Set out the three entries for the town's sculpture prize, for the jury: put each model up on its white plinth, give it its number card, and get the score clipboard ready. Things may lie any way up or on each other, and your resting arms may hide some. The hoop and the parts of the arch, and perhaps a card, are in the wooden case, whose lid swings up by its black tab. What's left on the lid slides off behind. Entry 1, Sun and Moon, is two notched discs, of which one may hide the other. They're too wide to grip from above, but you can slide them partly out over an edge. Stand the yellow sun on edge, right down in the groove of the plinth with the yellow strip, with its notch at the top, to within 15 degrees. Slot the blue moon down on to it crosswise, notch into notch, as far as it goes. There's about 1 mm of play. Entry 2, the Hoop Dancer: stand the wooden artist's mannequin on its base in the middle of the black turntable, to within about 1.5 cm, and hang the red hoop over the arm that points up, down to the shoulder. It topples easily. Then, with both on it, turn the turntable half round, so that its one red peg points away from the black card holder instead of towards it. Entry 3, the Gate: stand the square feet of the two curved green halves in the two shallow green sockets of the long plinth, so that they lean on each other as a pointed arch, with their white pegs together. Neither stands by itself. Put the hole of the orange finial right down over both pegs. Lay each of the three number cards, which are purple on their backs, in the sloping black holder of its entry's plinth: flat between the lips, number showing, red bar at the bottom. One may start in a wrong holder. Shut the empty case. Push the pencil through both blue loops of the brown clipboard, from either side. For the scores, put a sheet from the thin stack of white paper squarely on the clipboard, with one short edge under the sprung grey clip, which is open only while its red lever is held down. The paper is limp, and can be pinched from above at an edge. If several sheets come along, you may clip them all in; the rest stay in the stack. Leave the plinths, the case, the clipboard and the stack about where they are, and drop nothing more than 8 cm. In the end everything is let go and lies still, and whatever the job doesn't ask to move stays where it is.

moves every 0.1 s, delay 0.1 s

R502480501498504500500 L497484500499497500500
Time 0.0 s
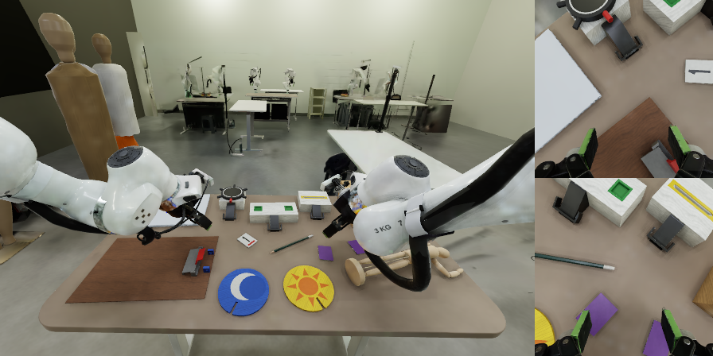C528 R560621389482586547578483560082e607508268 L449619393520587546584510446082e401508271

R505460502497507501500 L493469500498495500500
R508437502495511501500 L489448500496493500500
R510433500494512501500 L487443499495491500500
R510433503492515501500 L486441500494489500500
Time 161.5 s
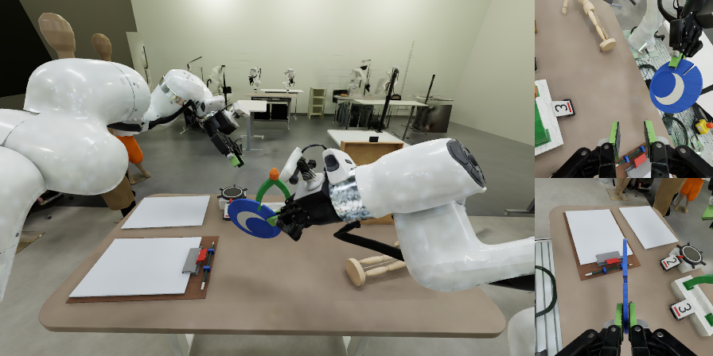C528 R507580351432562540539483591006e648519277 L485570402553559439464451421030e419533331

R500486519464513509494 L513498506500505493500
R502484519471516507494 L503498503
R502488517471518506494 L499498501
R500488516471517506494
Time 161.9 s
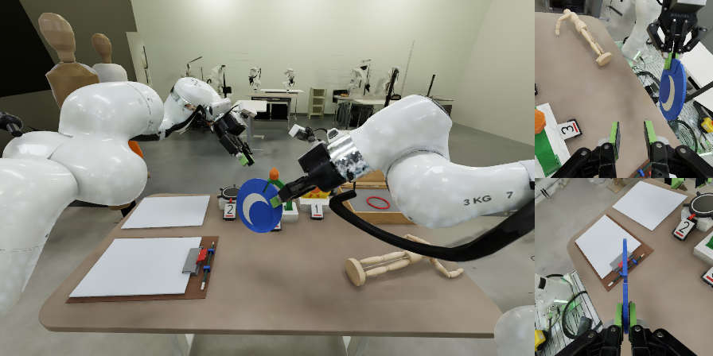C528 R508575360430568521557536574006e655527290 L490570404554554435454455424030e420543339

R500488517472518505494
R500489517472519505494
R501490516472520504494
R501491515472520503494e483487496
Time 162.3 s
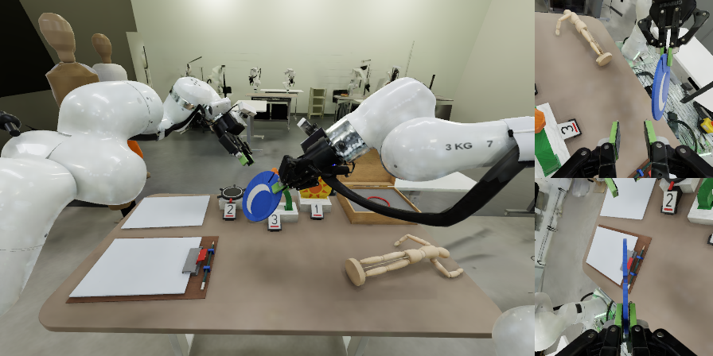C528 R509570367429569512569565533006e652526293 L490570404554554435454454424030e420543338

R501492515473521502494e481486494
R500492515473522502494
R500493513473522502494
R502494514473521502494
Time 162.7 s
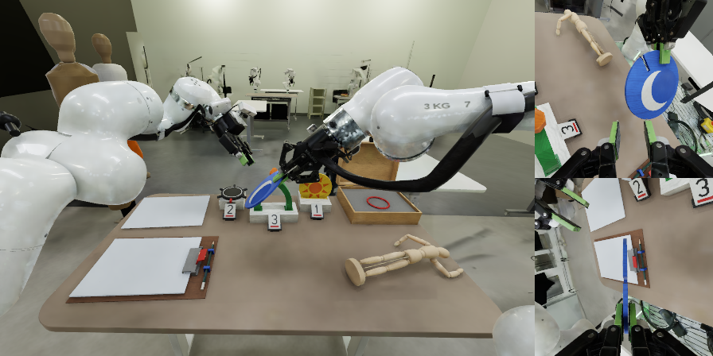C528 R510567373429570506568571482006e646521292 L490570404554554435454454424030e420543338

R502496515474522501494
R500496514474523501494
R500497513474523501494
R501498513475523501494e476488493
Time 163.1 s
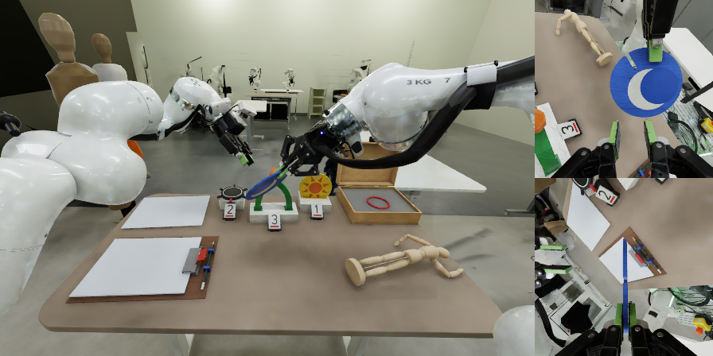C528 R511566379429570503552555435006e639517291 L490570404554554435454454424030e420543338

R501501513475523500494e475489493
R501504512475523500494
R500506511475523501494
R502508512476523501494
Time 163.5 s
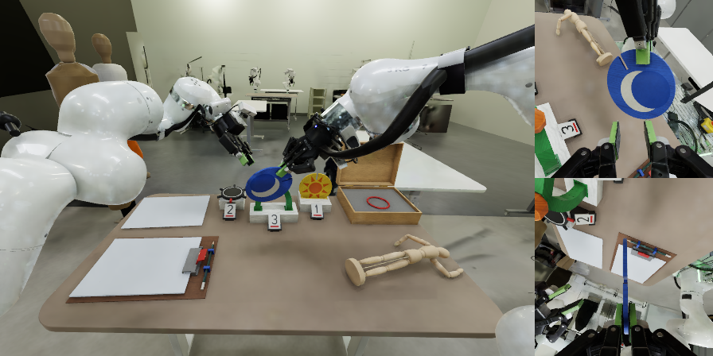C528 R512568385429571501519520404006e629513289 L490570404554554435454454424030e420543338

R501508509482517500494
R498505506487512500494
R498501503493506500494
hold
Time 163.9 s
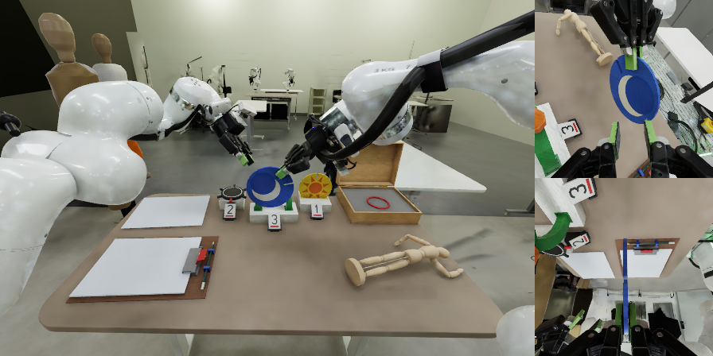C528 R512570388429571501500501400006e624512288 L490570404554554435454454424030e420543338

hold
hold
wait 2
L500499495504495500500
L498499492507493499500
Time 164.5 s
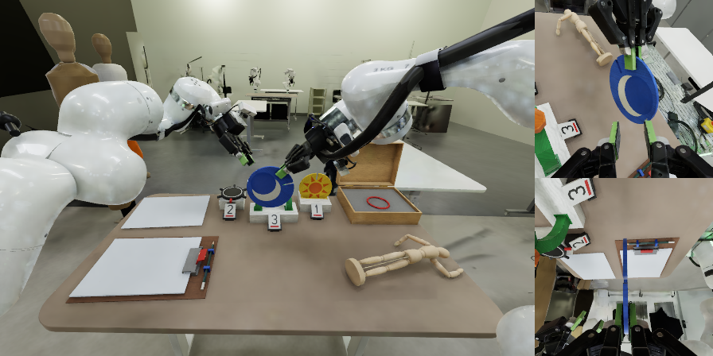C528 R512570388429571500500500400006e624512288 L490570405555555437456455422030e419538334

L497497483512489499500
L497499485508492500500
L498502483512488500500
L497502483515485499500
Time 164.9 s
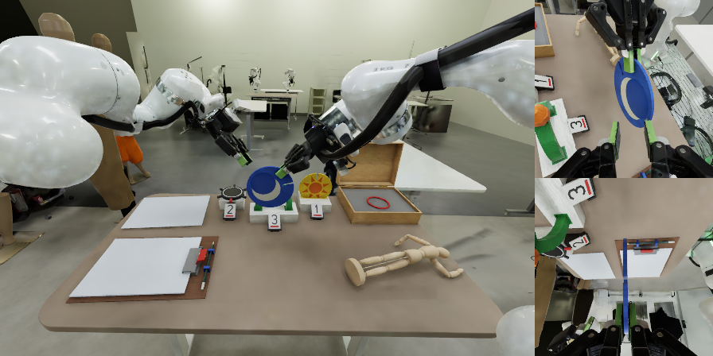C528 R512570388429571500500500400006e624512288 L489569400562562451465466413030e417522317

L496500483513487499500
L494498475513487499500
L496502484516484500500
L503507479517483500500
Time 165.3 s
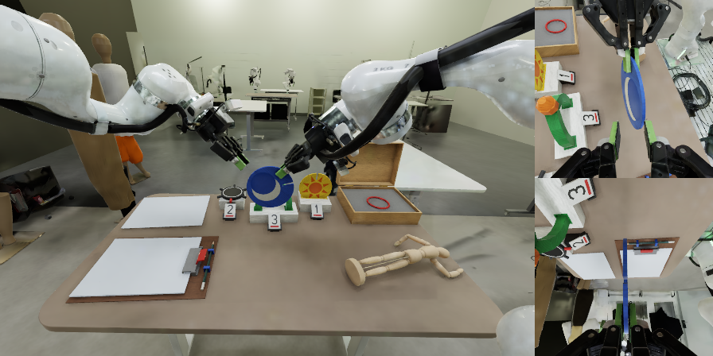C528 R512570388429571500500500400006e624512288 L488568395570569483487488402030e407511293

L506509474514486500500
L513519492506493500500
L518521500502497500500
L515513502
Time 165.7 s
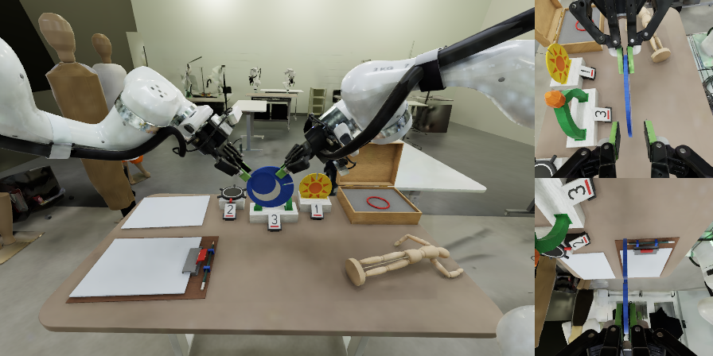C528 R512570388429571500500500400006e624512288 L492572388571571500499501400030e399508278

L508507503
L505504499
L504505500
L503503500500500499470
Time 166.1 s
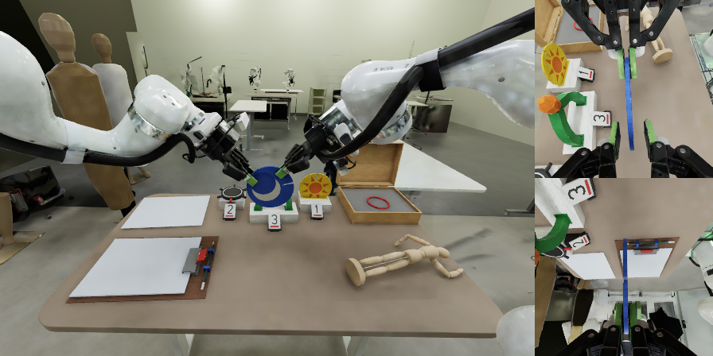C528 R512570388429571500500500400006e624512288 L496576388571571500499501400030e401508280

L501501500500500499470
L499500500499500499472
L499500500499500499481
L499500500499500499490
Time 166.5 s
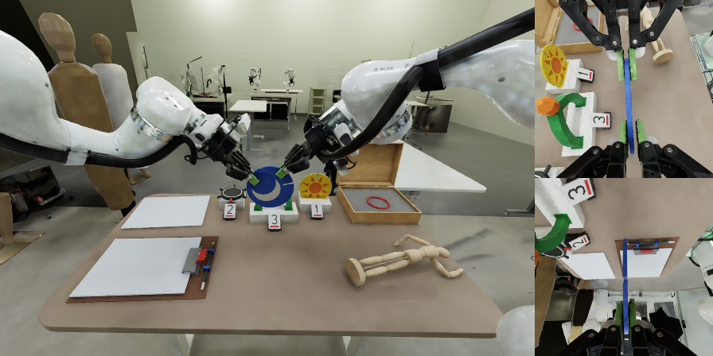C528 R512570388429571500500500400006e624512288 L496576388571570500499500400006e402508280

L499500500500500500494
L499500500500500500494
L499500500500500500494
R501500500500501500515
R501500500500500500515
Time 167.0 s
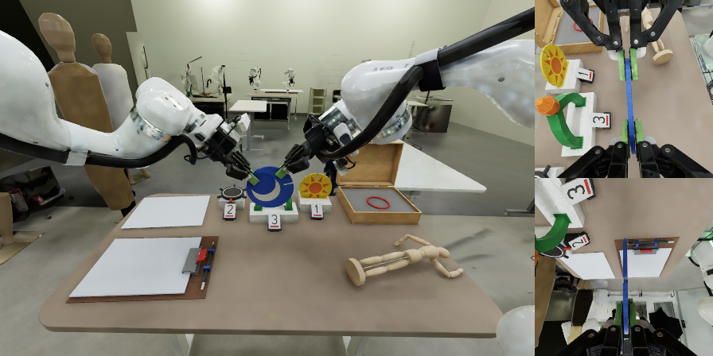C528 R512570388429571500500500400006e623512288 L496576388571570500499500400006e402508280

R501500500500500500515
R501501499500500500513
R508491497500500500505
R518481498
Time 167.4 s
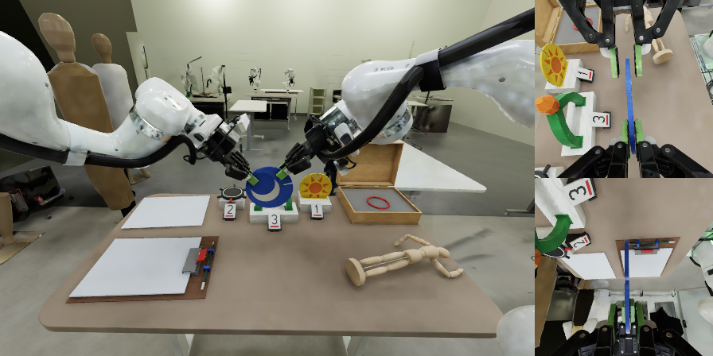C528 R512570388429571501500501400021e625512288 L496576388571570500499500400006e402508280

R530474499502498500500
R534476497503496500500
R543488495512488499500 L508488506507502502494
R552497494520480498500 L514475513515505504494
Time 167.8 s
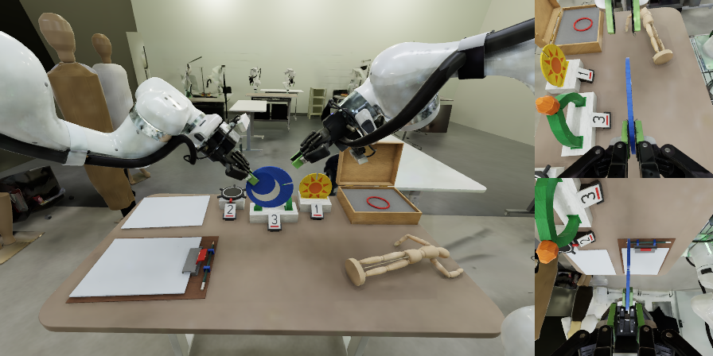C528 R524561388429571501505507400021e634514285 L496576389571570501499502400006e402508280

R561502493521477497500e539515483 L525463521523507506494
R561501492521477496500e534515481 L528464525527509509494
R560501493521479493500 L531473529529510511494
R560501493520480493500 L532480529528510512494
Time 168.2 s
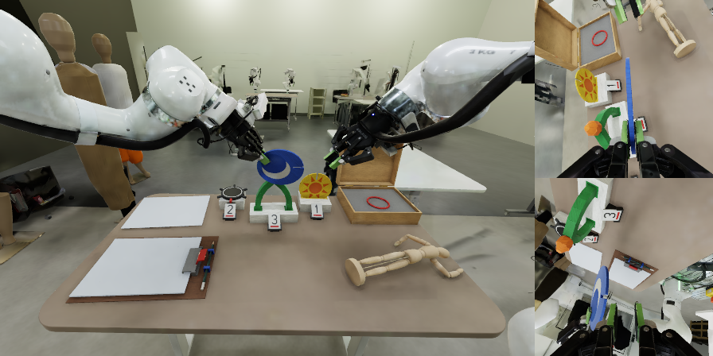C528 R549560386433574501537535414021e649520278 L506561397565574518485535408006e405508281

R563501492517481491500 L530488530527510514494
R563501493515482490500 L530489529527510515494
R562501494514484488500e507506480 L531491529526510517494
R561501494513485487500e503503480 L530494530525509518494
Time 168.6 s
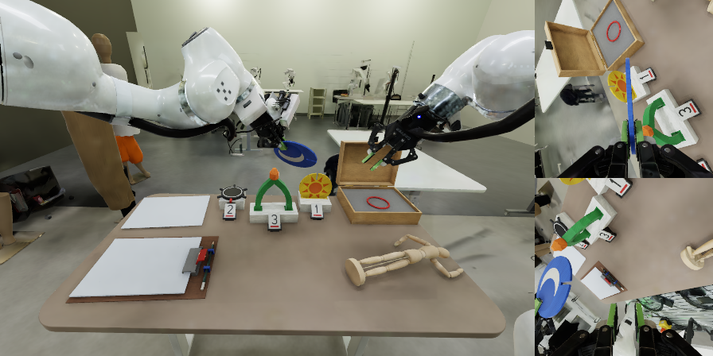C528 R578561384443582505566548442021e658526270 L520555409552574542458565437006e414510289

R563501493511487485500 L530497530524509520494
R562500493509488484500 L530498530523509520494
R562500493507490483500 L530500530522508522494
R562500494507492481500 L530502531521507523494
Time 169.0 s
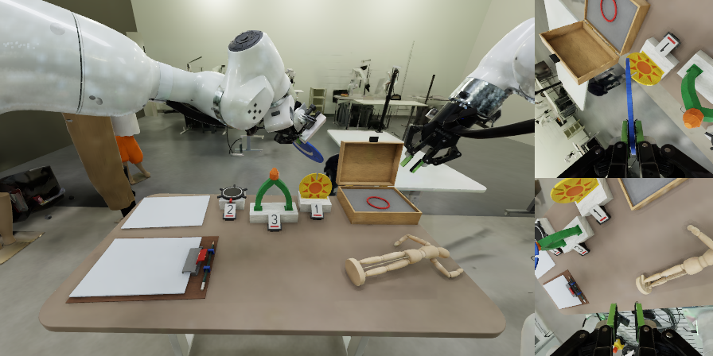C528 R602561382460591508582540460021e659527263 L531554419540571558434566465006e423514297

R562499494506494480500e487493481 L530505531520507525494
R562500493505496479500e484491480 L530507531519507526494
R558501494503499480500 L529512531518506527494
R550500495503500481500 L530516530517505527494
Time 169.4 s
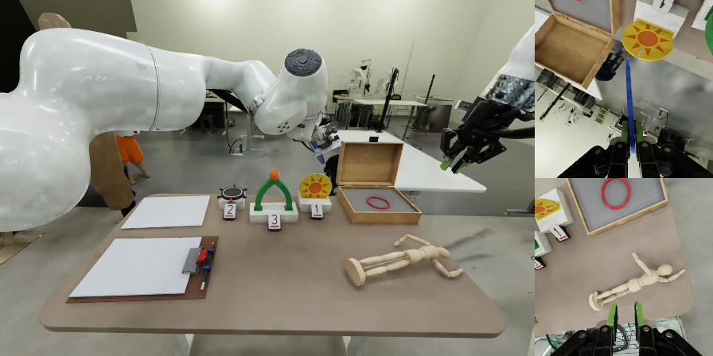C528 R628561379486598514593517469021e656526256 L543557430523564574410543491006e437525307

R536501497502500486500 L528524528515504526494
R527501497501500490500 L525529526513504524494
R512501498500500495500 L518525520509502518494
R503500499 L513517515506501512494
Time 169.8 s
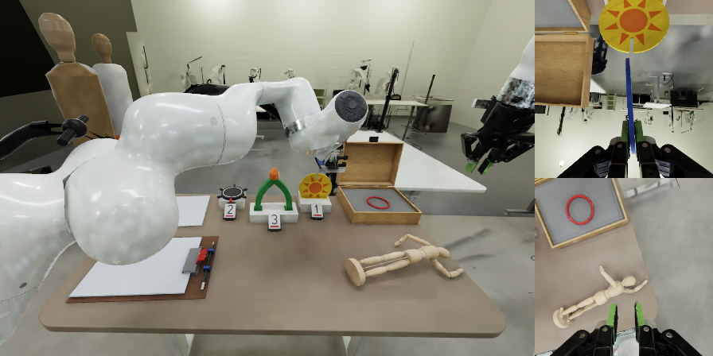C528 R643561378505598517595500469021e654525252 L556570441506552585400506503006e454542315

R498500500 L504505508503500506494
L500501503
L497499501
L498500501
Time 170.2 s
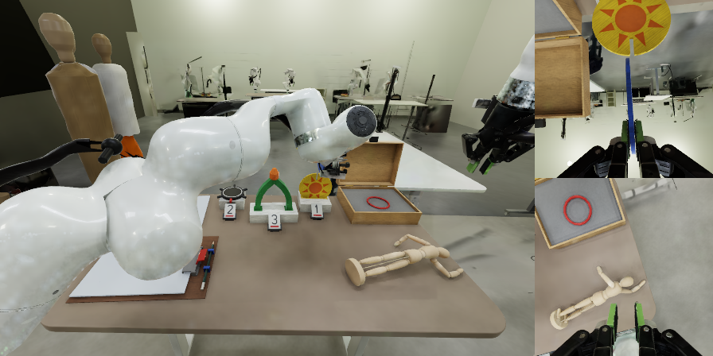C528 R643561378505598517595500469021e654525252 L557571443504550586400501504006e458549317

L499502501
L499502501
hold
hold
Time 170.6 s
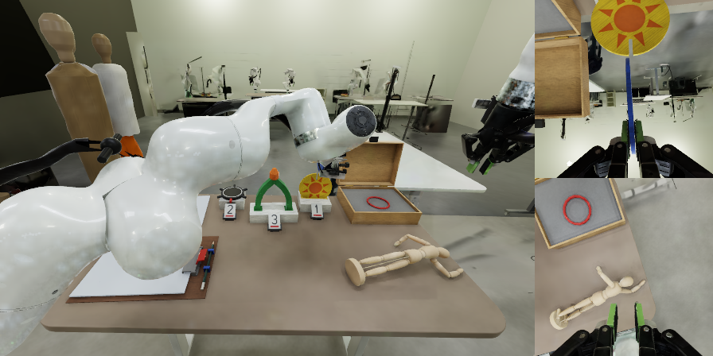C528 R643561378506598517595500469021e653525252 L557572443503550586400501504006e458549317

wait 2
L499502499500500502494
L497504499501501503494
L498503499
hold
L499501500
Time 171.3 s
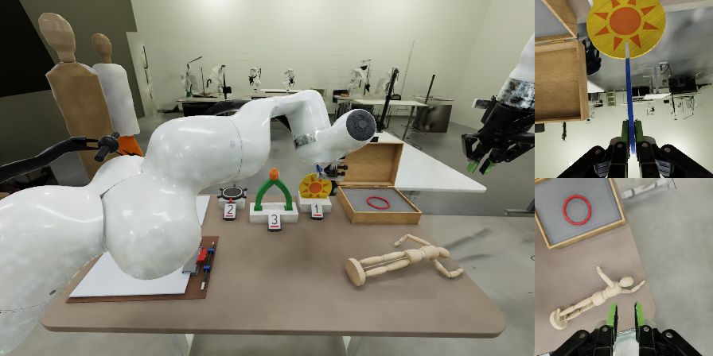C528 R643561378506598517595500469021e653525252 L556572443503550587400498504006e458548316

L500506500
L500506500
L500505500
L500505500
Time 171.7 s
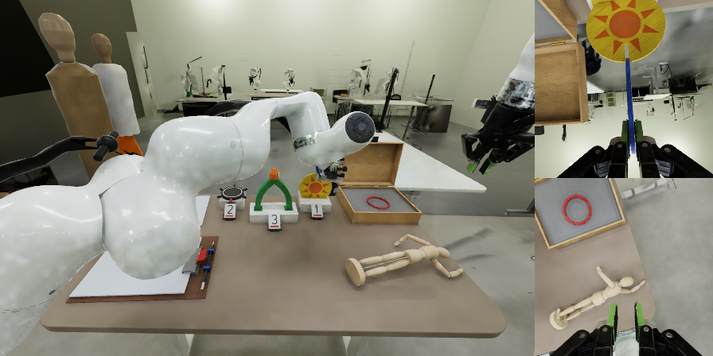C528 R643561378506598517595500469021e653525252 L556574443503550587400498504006e457548316

L500506500
L500506500
L500506500
L500506500
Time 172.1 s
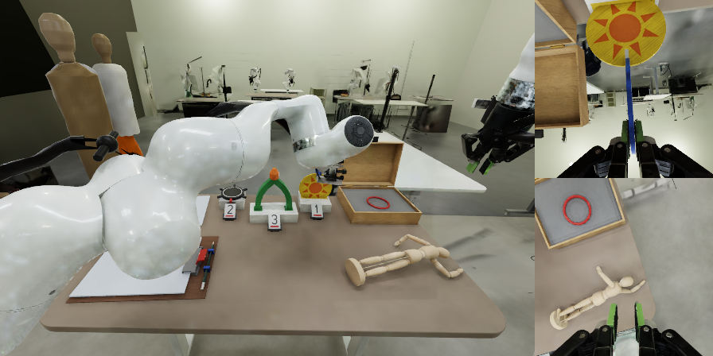C528 R643561378506598517595500469021e653525252 L556577443503550587400498504006e457548316

L500506500
L500506500
L501506500
L501506500
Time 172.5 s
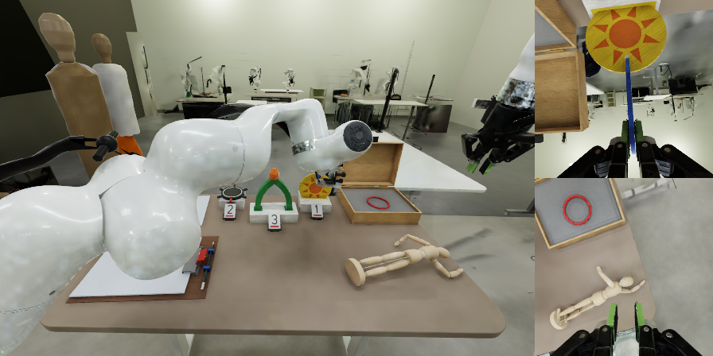C528 R643561378506598517595500469021e653525252 L556579443503550587400498504006e457548316

L500506500
L500506500
L500506500
L501506500
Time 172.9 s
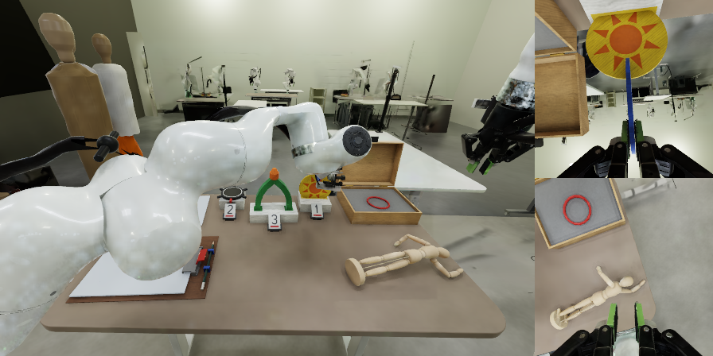C528 R643561378506598517595500469021e653525252 L556582443503550587400498504006e458548316

L501506500
L501506500
L500506501
L500506500
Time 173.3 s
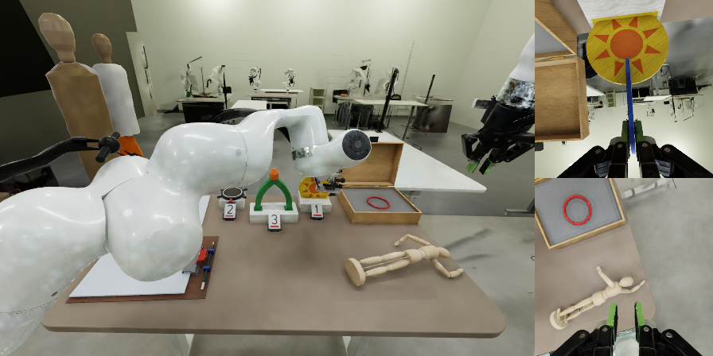C528 R643561378506598517595500469021e653525252 L556584443503550587400498504006e458549316

L500506500
L500506500
L500505500
L500506500
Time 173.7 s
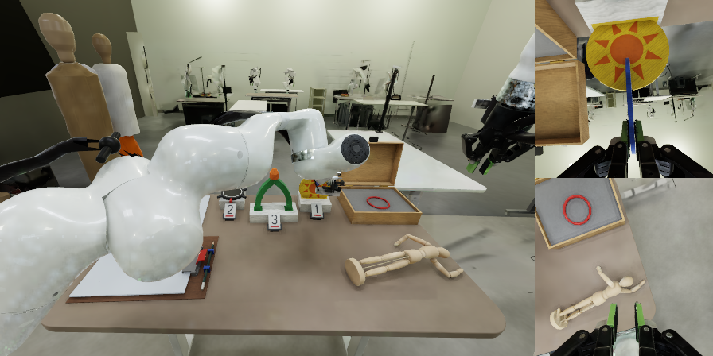C528 R643561378506598517595500469021e653525252 L556587443503550587400498504006e458549316

L500507500
L500507500
L500506501
L500506501
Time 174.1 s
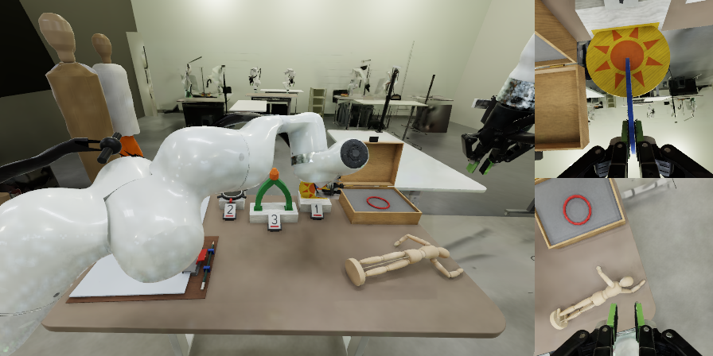C528 R643561378506598517595500469021e653525252 L556589443503550587400498504006e458549316

L500505500
L501503500
L500502500
L500502500
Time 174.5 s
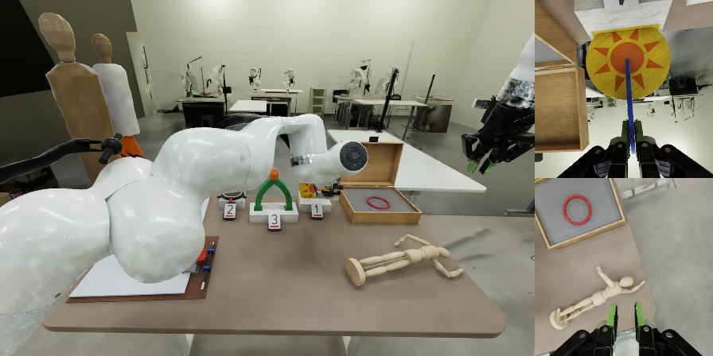C528 R643561378506598517595500469021e653525252 L556590443503549587400498504006e458550316

L500502500
L500502500
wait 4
R500500500500500500540 L500502499499500500521
R500500500500500500540 L500502499499500500521
R500500500500500500540 L500501499500500500520
R500500500500500500533 L501495501501500500512
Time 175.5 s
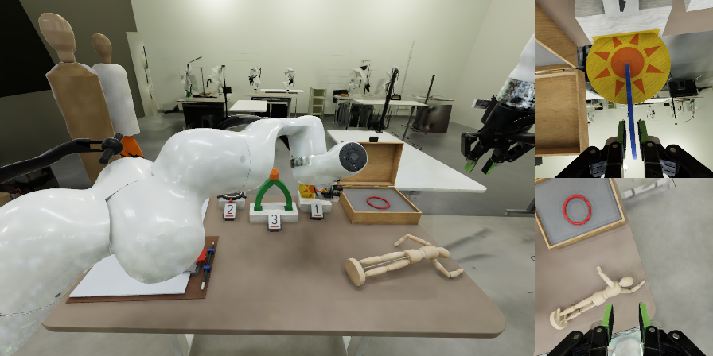C528 R643561378506598517595500469036e653525252 L556592443503550586400498504019e458549316

R500500500500500500525 L500486489
R500500500500500500517 L499480477
R500500500500500500509 L488475467498496494500
L477477466496492489500
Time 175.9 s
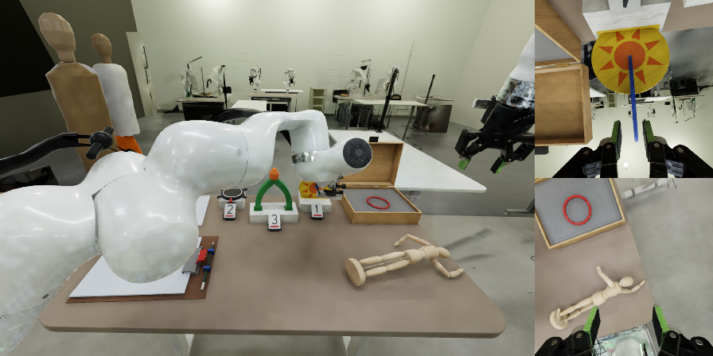C528 R643561378506598517595500469065e653525252 L556586437503550586400500504026e456544313

L461484471492488481500
L453488472490484475500
L448490472488482473500
L449490472488481474500
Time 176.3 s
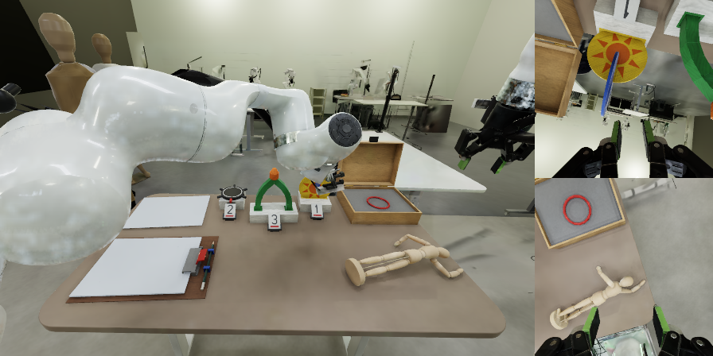C528 R643561378506598517595500469065e653525252 L541578425502559581406529481026e444527303

L451490472489479475500
L451489472489478476500
L450490472489478477500
L450489472488478477500
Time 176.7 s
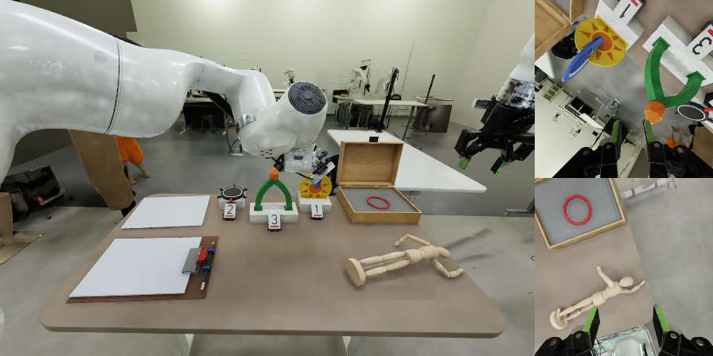C528 R643561378506598517595500469065e653525252 L520573414503570571434555449026e426514294

L450490472488476478500
L451489471488475479500
L452488472489474480500
L452489472489474481500
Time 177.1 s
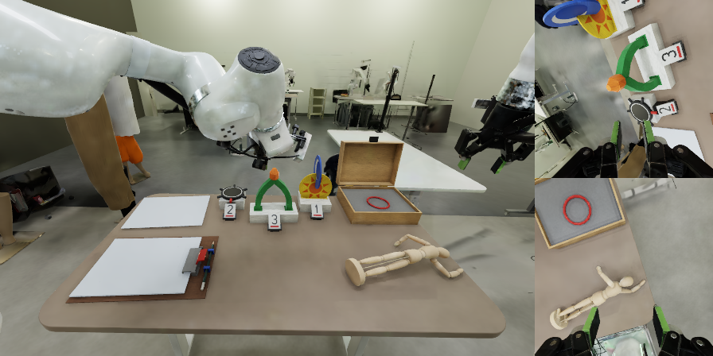C528 R643561378506598517595500469065e653525252 L500568403503580560478559422026e409509284

L451489472488473482500
L451489472488473483500
L451488473488472485500
L452489472488471486500
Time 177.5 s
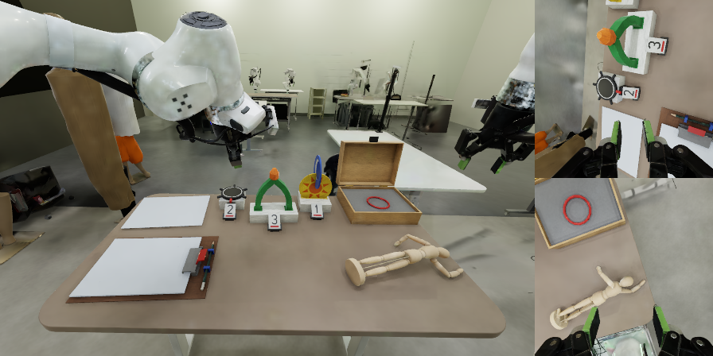C528 R643561378506598517595500469065e653525252 L479563392504588547526544414026e394508274

L453489472488470487500
L452488472489470487500
L451488472489470489500
L452488472489470490500
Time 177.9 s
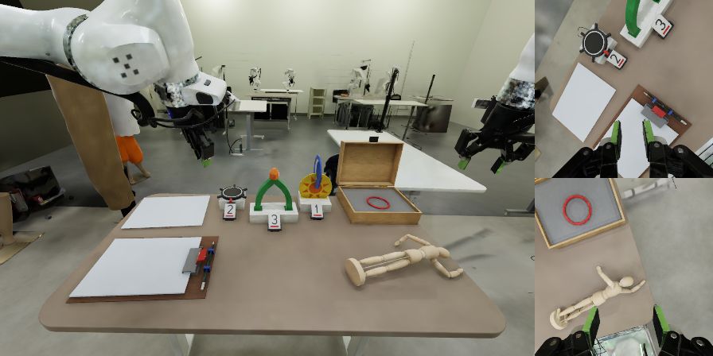C528 R643561378506598517595500469065e653525252 L459558381504594533569521431026e384510265

L455489473489470492500
L457489475489471492500
L466490480491478495500
L475492485493484496500
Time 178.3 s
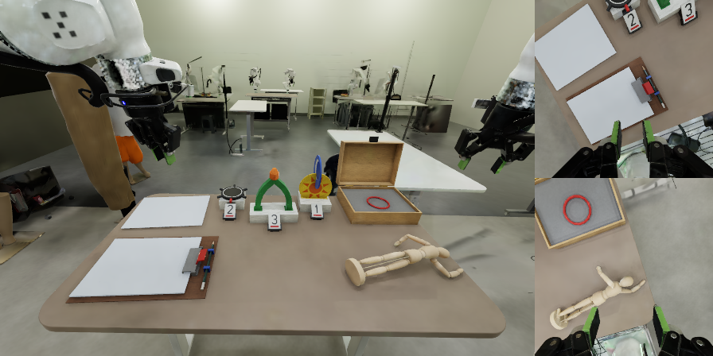C528 R643561378506598517595500469065e653525252 L440553371504598520593503464026e379512256

L490497493497492498500
L498500498
hold
hold
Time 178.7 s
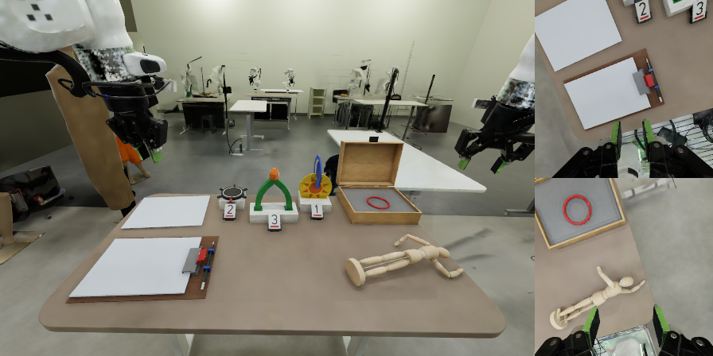C528 R643561378506598517595500469065e653525252 L436552368505598517597499474026e379513254

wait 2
R497501499500500501500e499500498
R490502496501501503500e495499492
R479504492502502505500e488497485
R470508488502504506500e479494477
